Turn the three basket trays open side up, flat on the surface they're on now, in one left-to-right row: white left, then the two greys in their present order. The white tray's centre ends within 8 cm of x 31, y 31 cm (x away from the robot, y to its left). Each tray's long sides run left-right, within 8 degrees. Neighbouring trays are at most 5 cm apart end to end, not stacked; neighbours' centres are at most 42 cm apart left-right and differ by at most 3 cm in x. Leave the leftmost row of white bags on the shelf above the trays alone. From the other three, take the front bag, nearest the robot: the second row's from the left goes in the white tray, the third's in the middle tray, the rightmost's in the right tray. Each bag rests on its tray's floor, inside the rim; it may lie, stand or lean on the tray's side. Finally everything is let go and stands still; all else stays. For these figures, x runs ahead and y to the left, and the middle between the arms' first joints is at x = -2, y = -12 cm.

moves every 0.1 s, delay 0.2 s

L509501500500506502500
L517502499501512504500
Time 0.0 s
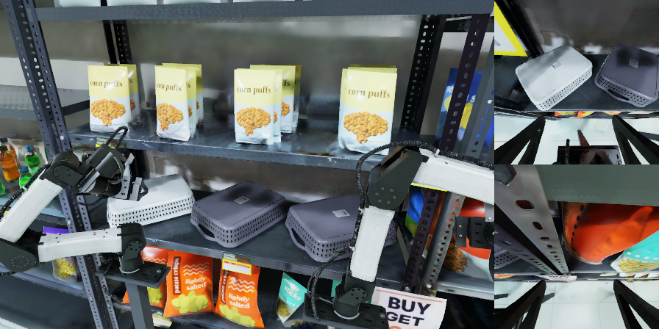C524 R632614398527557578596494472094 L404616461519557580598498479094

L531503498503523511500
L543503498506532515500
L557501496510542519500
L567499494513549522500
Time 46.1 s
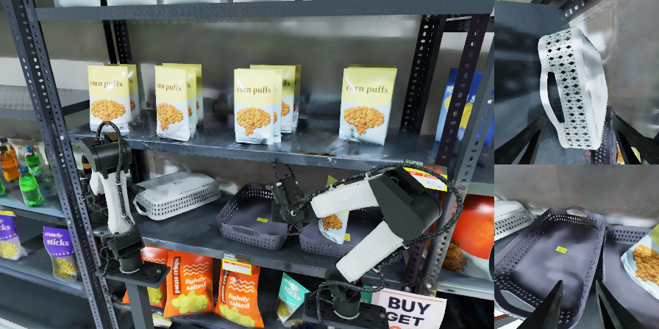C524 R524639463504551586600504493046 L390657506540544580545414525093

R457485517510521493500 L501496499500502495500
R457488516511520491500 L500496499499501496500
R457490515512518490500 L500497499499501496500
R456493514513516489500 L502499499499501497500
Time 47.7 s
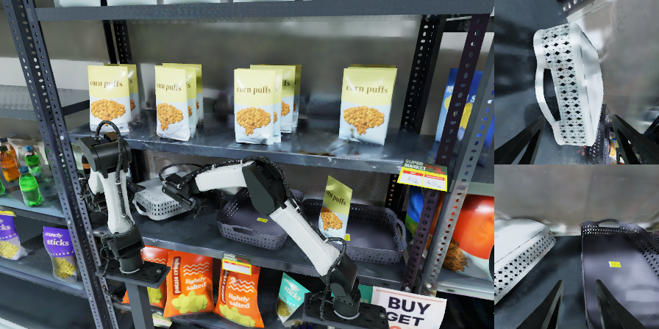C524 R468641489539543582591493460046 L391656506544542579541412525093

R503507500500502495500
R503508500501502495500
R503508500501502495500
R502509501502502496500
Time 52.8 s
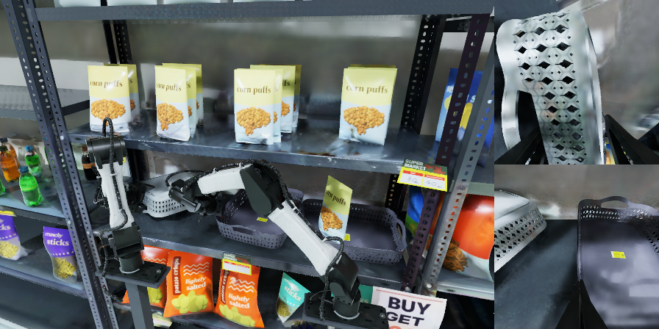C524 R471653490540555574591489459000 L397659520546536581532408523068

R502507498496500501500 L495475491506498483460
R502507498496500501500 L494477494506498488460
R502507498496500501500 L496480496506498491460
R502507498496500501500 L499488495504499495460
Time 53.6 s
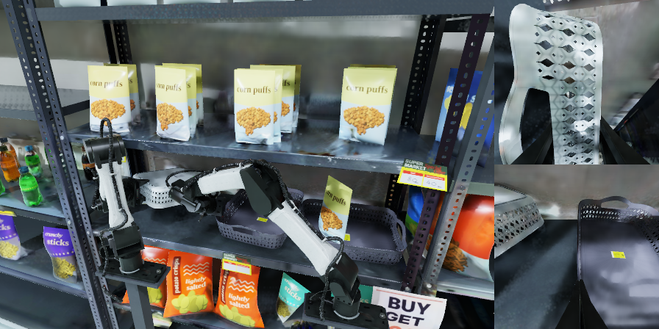C524 R471653490540555574591489459000 L397650520549519585509402517050

R502507498496500501500 L502496494
R502507498496500501500 L502496494
R502507498496500501500 L502496496
R502507498496500501500 L502496498
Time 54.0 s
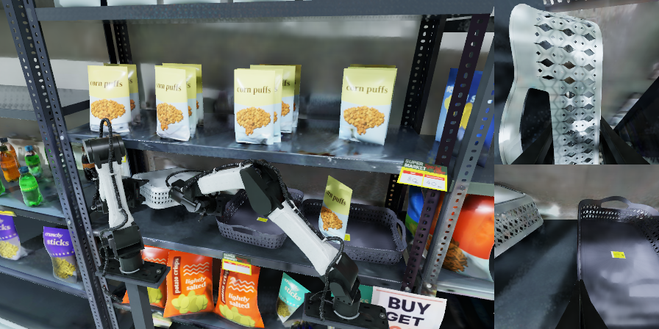C524 R471653490540555574591489459000 L397650519549519585508402517050

R502507498496500501500 L502497499
R502507498496500501500 L501498499
R502507498496500501500
R502507498496500501500
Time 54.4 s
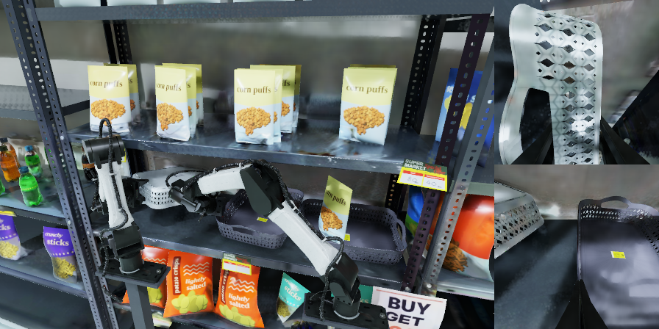C524 R471653490540555574591489459000 L397649519550517585509401515050

R502507498496500501500
R502507498496500501500
R502507498496500501532
R502507498496500501532
R502505499497500501520
hold
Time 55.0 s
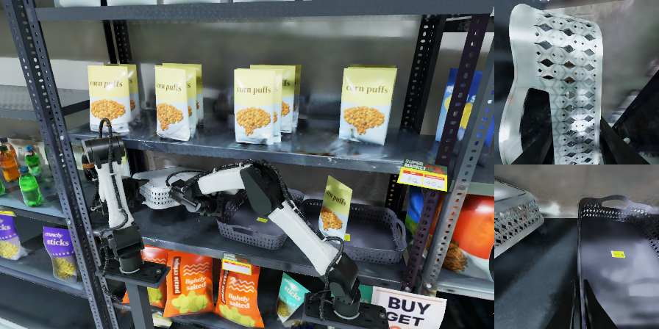C524 R471655490539558572591488460032 L397649519550517585509401515050

R499496500
R499495500
R498494500
R498494500
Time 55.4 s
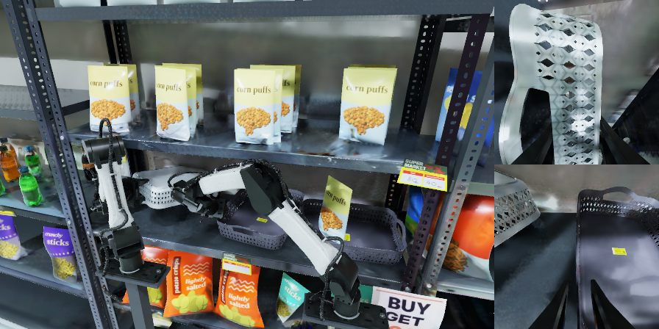C524 R472656490539559570591488460032 L397649519550517585509401514050

R497494502503500500500
R496494504503501501500
R497499504
R498504504502501499500
R499504503
R499503503
R499499504503501500469
R498496504503501500469
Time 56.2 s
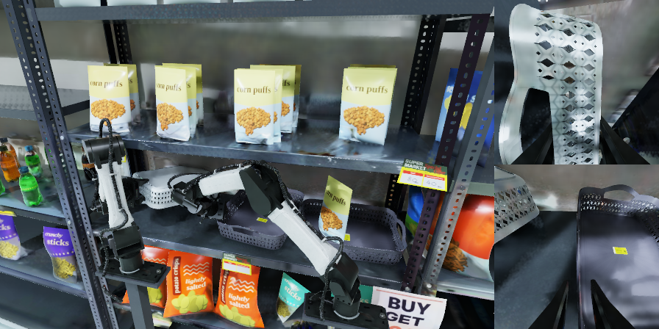C524 R472657490540559570591487460032 L397649519550517585509401514050

R497497503502501501488
R498499503502502502500
R498499503503502502500
R498499503503502502500
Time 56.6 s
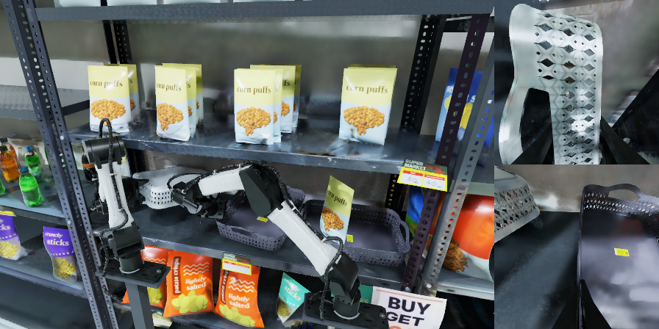C524 R472657490540559570591485461004 L397649519550517585509401515050

R498499503503502502498
R499499503503502502498
R499499502503502502498
R499499502503502502498
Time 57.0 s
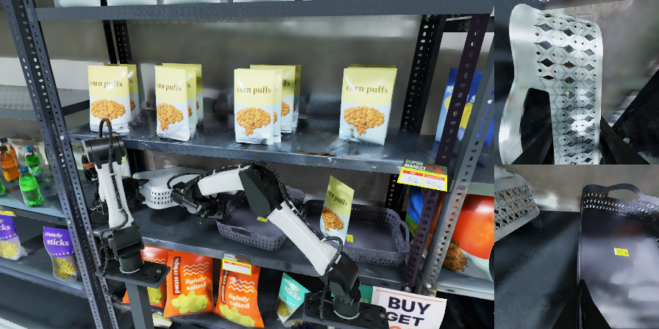C524 R472657490541559570590485460004 L397649519550517585509401515050

R499499502503501502498
R499499502502501502498
R499500502
R499500502
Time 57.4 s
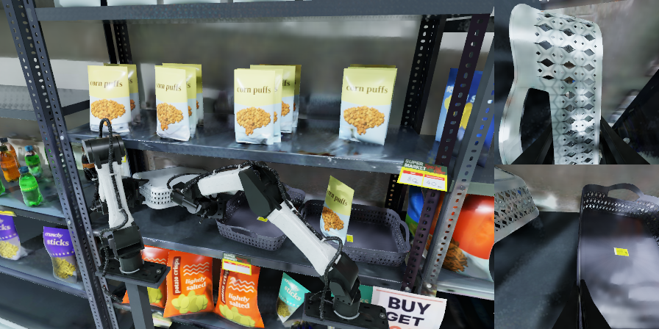C524 R472657490541558570590485460004 L397649519550517585509401515050

R499500502
hold
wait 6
R496491501502499503498 L497496501502495503490
R494481502503498504498 L494492501504491505490
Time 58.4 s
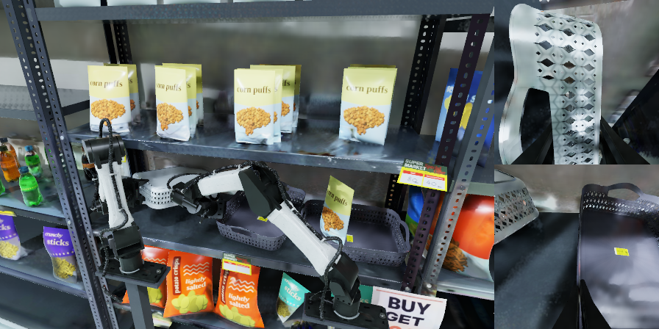C524 R472657491541558570590486459004 L397649519550517585509401515050

R486478496503493505498 L494482496509484513490
R478476490502487506498 L494471493515480520490
R472475482502480505498 L495460492522476530490
R468475477502474505498 L495453495526473539490
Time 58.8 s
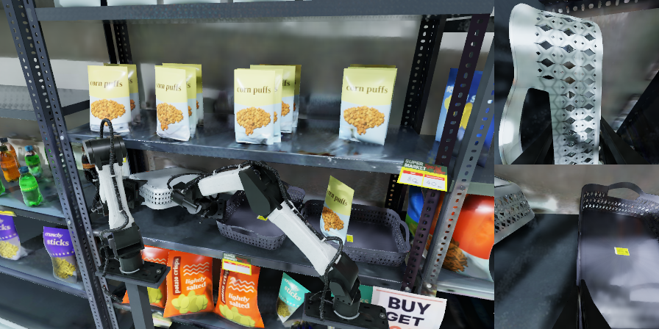C524 R472656491540557572591487460004 L396648516540519590511402516050

R467475472501469505498 L496450501527471547490
R469476472500466505498 L496447505528470552490
R474476475500464505498 L499449507525470558490
R477476476500463505498 L501453505522469561490
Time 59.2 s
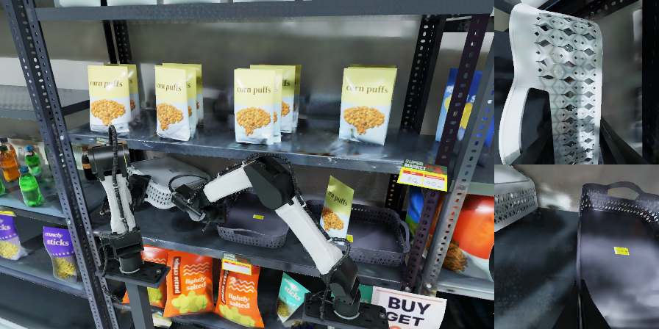C524 R469656482526556579597487478003 L399639514518512598540408503050

R482476477500462504498 L506462501516470564490
R483476474500460504498 L508470499512471566490
R487476473501458504498 L509479496506473568490
R492476473501457504498 L509488494501475569490
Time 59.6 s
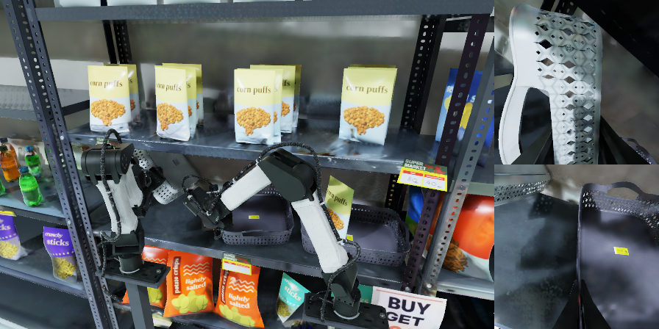C524 R471656473503557582599486506003 L406628517501498600583444498050

R499476475502456503498 L511498491495478569490
R504477477502456503498 L514505490490480570490
R509478477502455503498 L518504486487482568490
R512479476503454503498 L522500484485483566490
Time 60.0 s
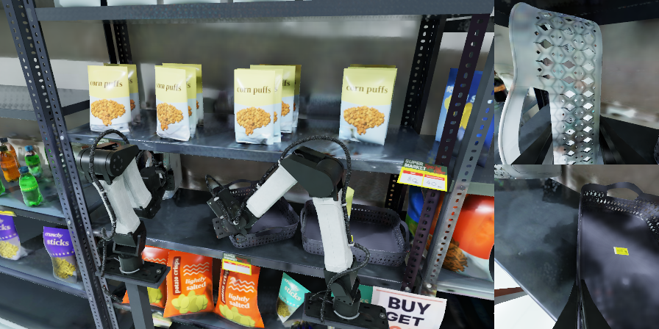C524 R481656464476559577591486539003 L416624514490496599598514510050

R514482474502455502498 L515496479484483559490
R516487472501456501498 L507497477482481554490
R512488473502459501498 L495499477481480545490
R508488474502462501498 L489503477481480538490
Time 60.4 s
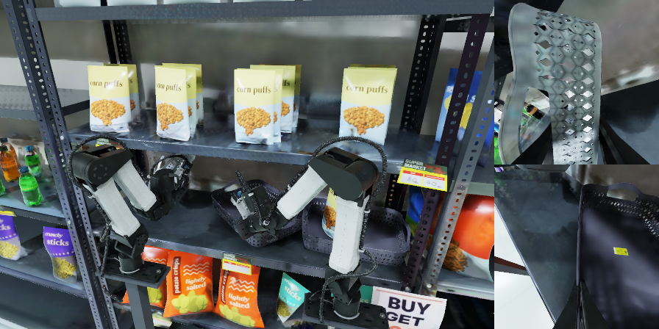C524 R493655461458560568580488559003 L426624508487502599577564509050

R504490477502465501498 L484508477480482534490
R502492479501467501498 L484512476480484532490
R499493479500472501498 L485511476482487530490
R496494478499476502498 L486510475484490528490
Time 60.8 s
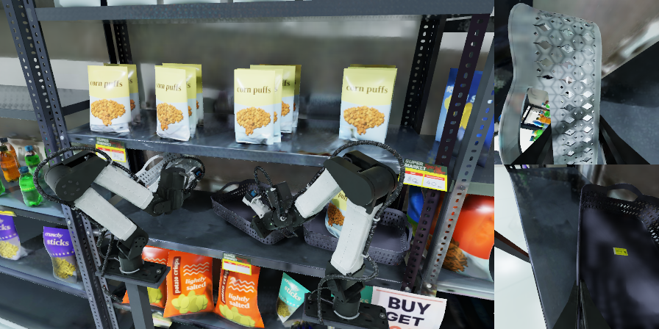C524 R503655461445560558565488575003 L428625500473512595547588502050

R492493477499480502498 L485510476486492524490
R489493476499482502498 L484510477488494521490
R488493476499483502498 L486511482491495517490
R487492476499483502498 L488511486494495513490
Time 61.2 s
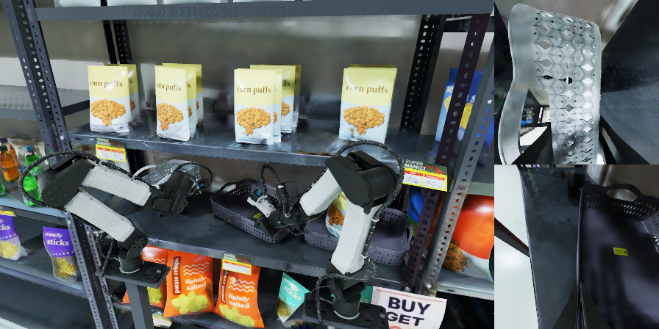C524 R506655461442559555561488578003 L428630494469521593529595489050

R487492477499484502498 L489510492498495510490
R487492477499484502498 L490512495500494509490
R488492479499485503498 L490509497502494508490
R489493483499487503498 L490508497503495507490
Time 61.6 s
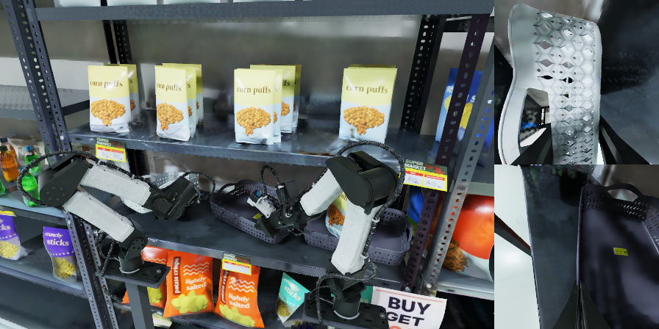C524 R506655460441560553559488580003 L427636491468527591522595479050

R490495488500490502498 L492499498505495505519
R492496493500493502498 L494495499505496504519
R494497496500495502498 L496496498504497505516
R496497498500497502498 L499498496503499505500
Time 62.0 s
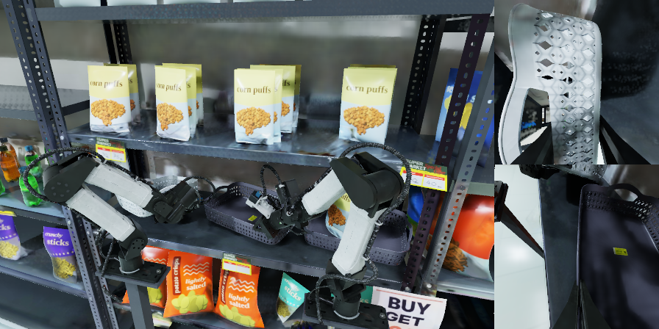C524 R504654456436560547552489585003 L426639490466527590520596479059

R497497500 L501503493503500505500
R499498502 L501506491503501506500
R499498503 L499511490503501507500
R500498503 L498512490504500507500
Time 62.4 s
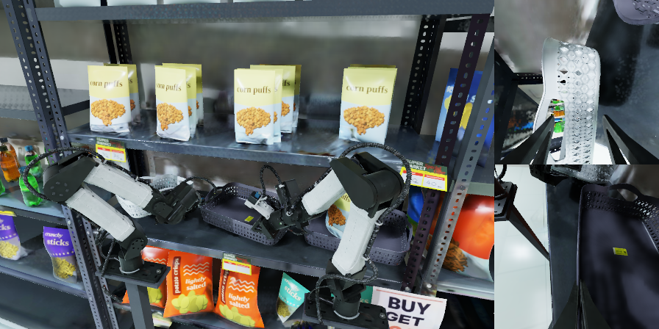C524 R503654455433559544548490587003 L428639489469526591521596479067

R500498503 L499513491505499506500
R500498503 L500514492506498505500
R500498503 L498516491506498506500
R499498503 L496516491505498506500
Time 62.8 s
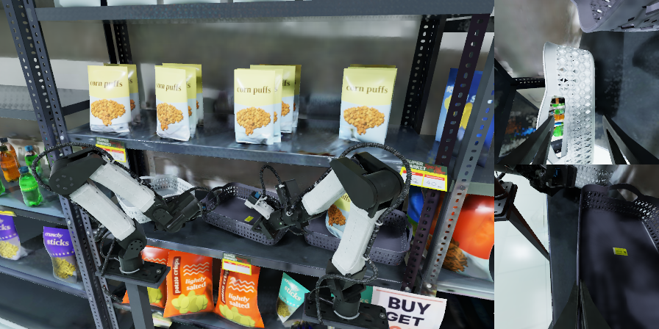C524 R503654455433559544548490587003 L430645486472527592517596477067

R499498503 L499512490506500505500
R500499502 L503507489506501504500
L508500485506506504500
L511494482506509504500
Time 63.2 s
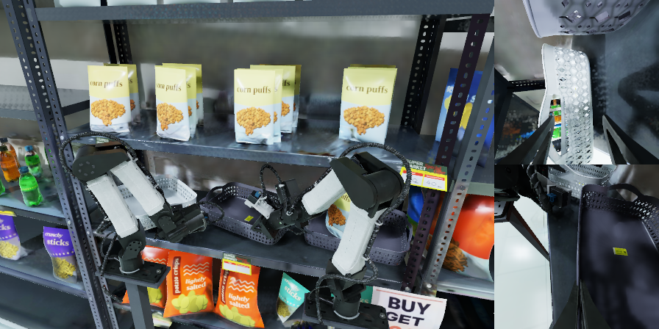C524 R503653455433559544549490587003 L432652483475527593514596476067

L508490485507508504500
L503490489507506504500
L496491495506502506500
L494492499506500508500
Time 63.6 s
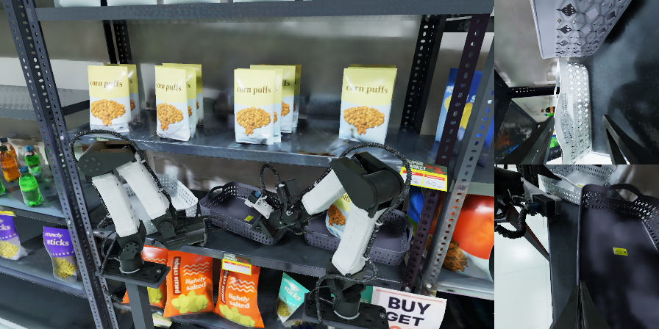C524 R503653455433559544549490587003 L438653478486527595518595476067

L493492500506499509500
L494491501506500510500
L494491501506500510500
L495491501505500510500
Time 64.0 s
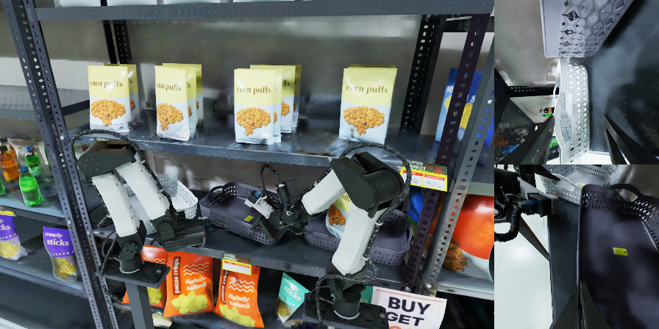C524 R503653455433559544549490587003 L438653477488527596520595476067

L495493500504501510500
L496495500503501508500
L497497500502500506500
L497499500501500504500
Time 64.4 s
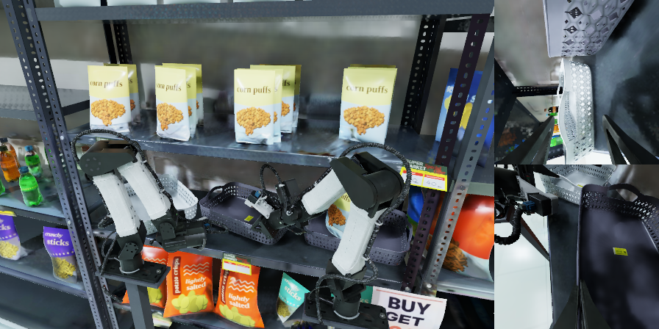C524 R503653455433559544549490587003 L437651477487523596516597479067

hold
hold
hold
hold
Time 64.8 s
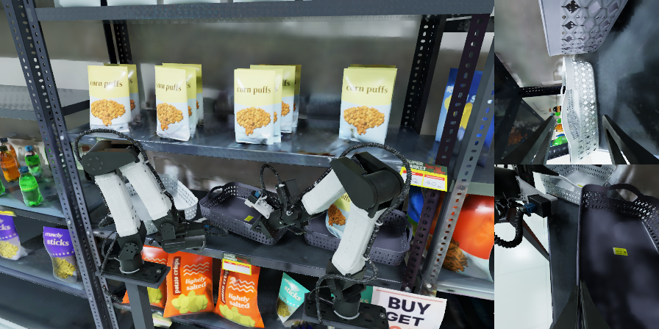C524 R503653455433559544549490587003 L437651477486520597511598481067

L502503499495501500500
L505505498491501500500
L511505498484503499500
L516505497478505498500
L521503497471508494478
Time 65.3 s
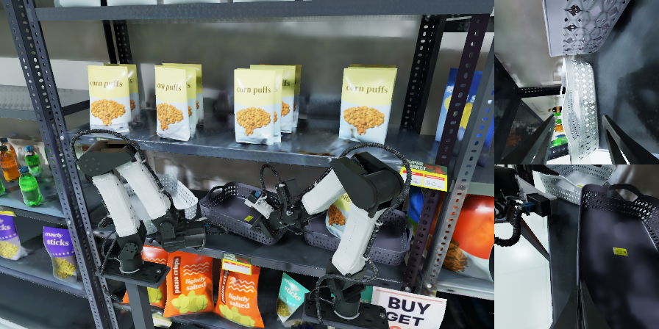C524 R503653455433559545549490587003 L437651477487523596511597478067

L523504496465512492478
L522504495463517490488
L523504492463521488500
L523502490467525485500
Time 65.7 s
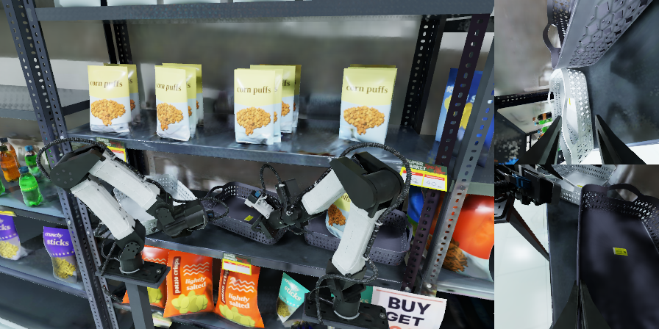C524 R503653455433559545549490587003 L441649479494546589522587457046

L525500488470528483500
L525495487476530479500
L528490486480531476500
L529485485486532473500
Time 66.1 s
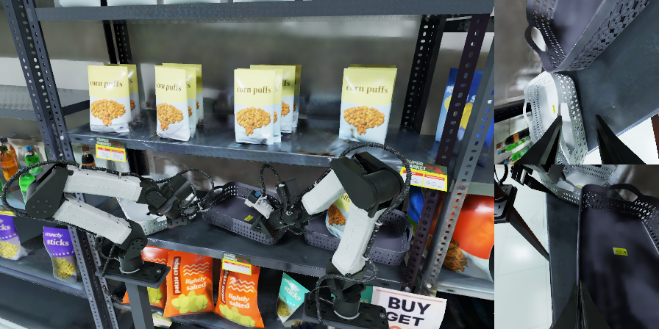C524 R503653455433559545549490587003 L441650480513571569528564428046

L530479486490532471500
L527475487494530469500
L525473487496529468500
L521467489501525466500
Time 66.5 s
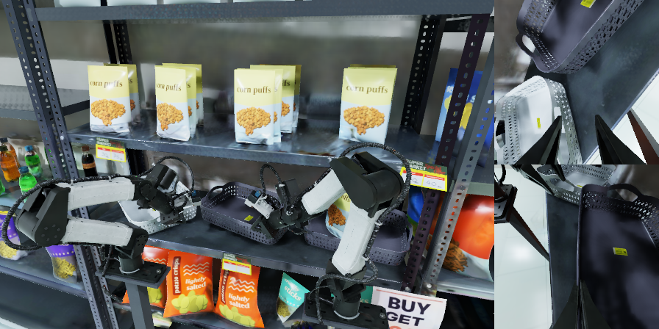C524 R503653455433559545549490587003 L440649480538575555531546417046

L516463491503522464500
L506462497505514464500
L496463503505507465500
L487470508501498470500
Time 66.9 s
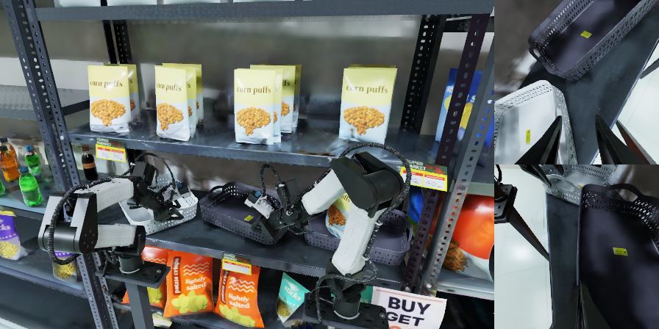C524 R503653455433559545549490587003 L438646480557565550536535413046

L480478512498492474500
L487482509498495480500
L495485506500498485500
L504483503505503489500
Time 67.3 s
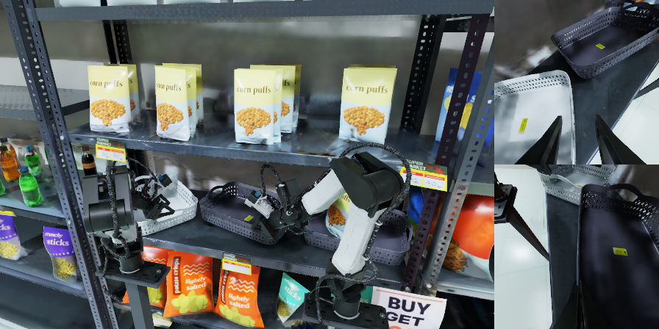C524 R503653455433559545549490587003 L426645484562556555558515420046

L507483502507504491500
L507482503508504492500
L507482503508504492500
L507483503508504492500
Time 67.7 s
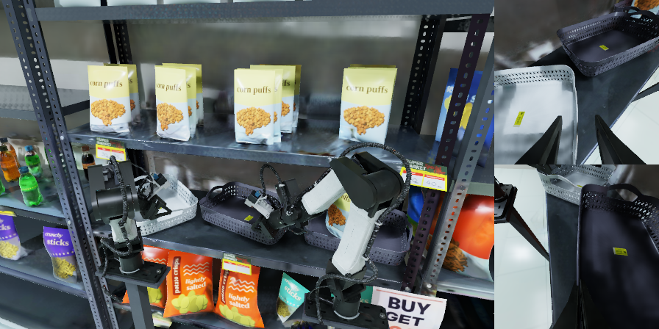C524 R503653455433559545549490587003 L426645484564556554559510420046

L507483503508504492500
L507484503507504493500
L506486503506503494500
L505489502504502495500
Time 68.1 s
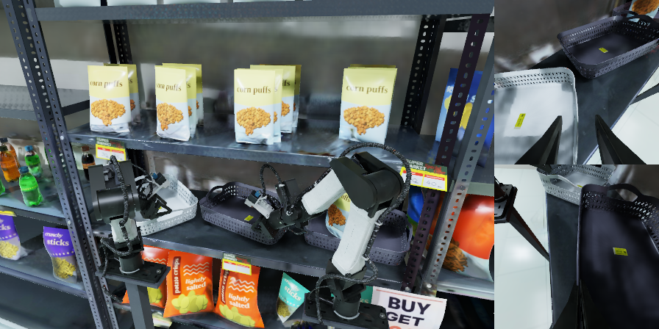C524 R503653455433559545549490587003 L426644484565553554558511419046

L504493501503502497500
L502496501
hold
hold
